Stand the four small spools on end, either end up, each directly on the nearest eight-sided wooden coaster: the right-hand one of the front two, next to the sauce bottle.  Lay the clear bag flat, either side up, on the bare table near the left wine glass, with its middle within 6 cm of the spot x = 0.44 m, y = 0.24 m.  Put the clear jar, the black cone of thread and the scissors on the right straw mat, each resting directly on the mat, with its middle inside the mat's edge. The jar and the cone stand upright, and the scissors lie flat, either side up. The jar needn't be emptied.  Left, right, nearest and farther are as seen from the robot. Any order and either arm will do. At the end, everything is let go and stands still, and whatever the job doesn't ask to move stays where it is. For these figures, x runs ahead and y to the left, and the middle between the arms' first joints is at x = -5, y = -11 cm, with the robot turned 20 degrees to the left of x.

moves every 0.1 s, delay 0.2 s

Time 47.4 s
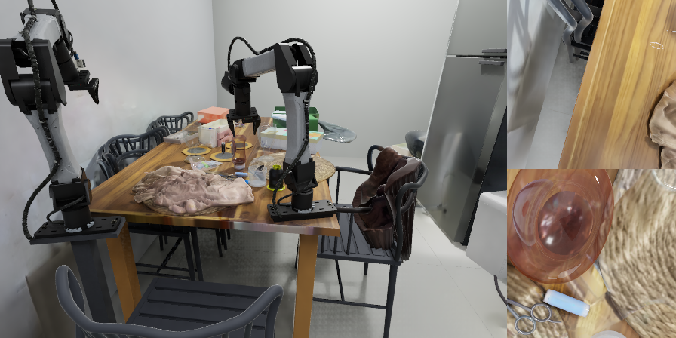C522 R493576517501596528598493519077 L363539484495589546599498514093

R519513458481491498507
R516511463483492498500
R511509471486493499500
R510508474488494499500
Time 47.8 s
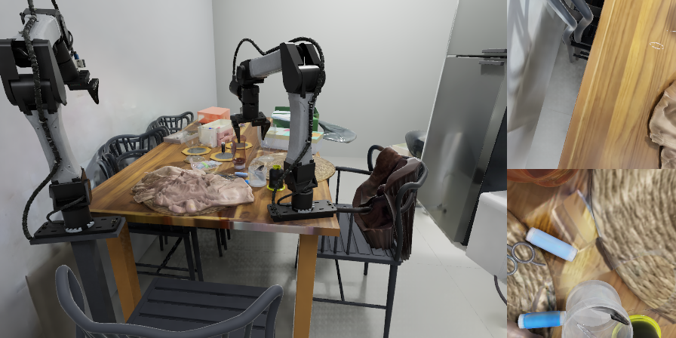C522 R498578507501599516597495525088 L363539484495589546599498514093

R509507477489495499500
R510507477489495498500
R509506479490495498500
R509506480490496498500
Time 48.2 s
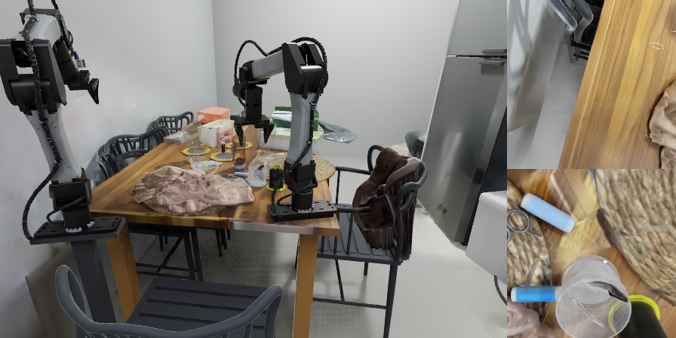C522 R500579502500600510596497529088 L363539484495589546599498514093

R509506480490496498500
R509506481490496499500
R508506481491496499500
R506504483492497499500
